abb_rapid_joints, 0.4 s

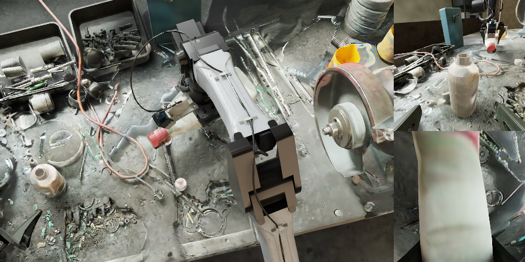R joints 8 136 121 -74 0 -102, 463 -179 59, 1 0 -100, 94 33 1, 68. L joints 27 119 24 81 76 18, 340 231 81, 65 -76 -6, -76 -64 -9, 91. Camera 78 -76 903, 37 -9 -92, -23 -97 0
T_ROB_R: MoveAbsJ [7.7,136.3,121.1,-74.0,0.2,-101.7], vmax, fine, tool0;
T_ROB_R: g_MoveTo 68.0;
T_ROB_L: MoveAbsJ [27.3,119.0,24.2,81.1,76.5,18.3], vmax, fine, tool0;
T_ROB_L: g_MoveTo 90.9;

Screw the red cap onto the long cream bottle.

T_ROB_R: MoveAbsJ [7.4,137.2,117.9,-72.3,2.3,-102.5], vmax, fine, tool0;
T_ROB_R: g_MoveTo 28.3;
T_ROB_L: MoveAbsJ [25.9,124.4,23.3,86.0,75.1,15.0], vmax, fine, tool0;
T_ROB_L: g_MoveTo 92.2;
